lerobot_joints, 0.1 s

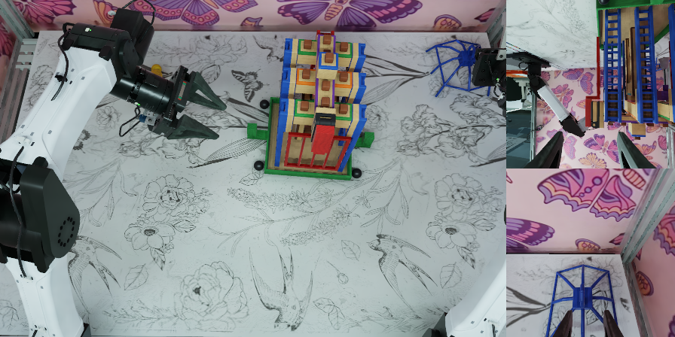R joints -22 127 91 5 -17 -12, 589 -482 120, 87 -3 -50, -2 -100 2, 29. L joints -13 121 112 -78 60 -92, 375 67 219, -17 -85 -49, 98 -20 1, 54. Camera 3 2 866, 40 0 -92, 0 -100 0
{"right_j1.pos": -21.6, "right_j2.pos": 126.7, "right_j3.pos": 90.5, "right_j4.pos": 5.3, "right_j5.pos": -16.5, "right_j6.pos": -11.5, "right_grip.pos": 31, "left_j1.pos": -12.7, "left_j2.pos": 121.0, "left_j3.pos": 111.6, "left_j4.pos": -77.5, "left_j5.pos": 60.4, "left_j6.pos": -92.4, "left_grip.pos": 58}

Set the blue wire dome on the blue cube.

{"right_j1.pos": -21.5, "right_j2.pos": 128.1, "right_j3.pos": 90.9, "right_j4.pos": 5.9, "right_j5.pos": -18.3, "right_j6.pos": -11.6, "right_grip.pos": 30, "left_j1.pos": -12.7, "left_j2.pos": 121.0, "left_j3.pos": 111.6, "left_j4.pos": -77.5, "left_j5.pos": 60.4, "left_j6.pos": -92.4, "left_grip.pos": 59}
